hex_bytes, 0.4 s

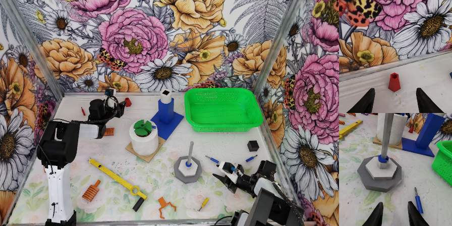R 201 800 369, -74 36 56, 51 -24 83, 36. L -257 772 737, 32 21 92, 95 -1 -32, 59. Camera 876, 0 76 65, 100 0 0

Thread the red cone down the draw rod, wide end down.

8008008008008008009A86897F188F7F57527D157D
